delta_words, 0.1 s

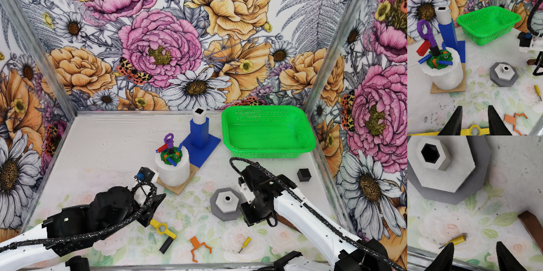R 166 794 326, -6 99 13, 93 1 37, 51. L -128 644 331, 54 49 69, 79 -2 -61, 31. Camera 876, 0 76 65, 100 0 0

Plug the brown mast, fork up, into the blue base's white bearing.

R right 24 up 12 away 5 tipnear 4 ccw 15 tipleft 5 open 1 L right 0 tipaway 0 open 1
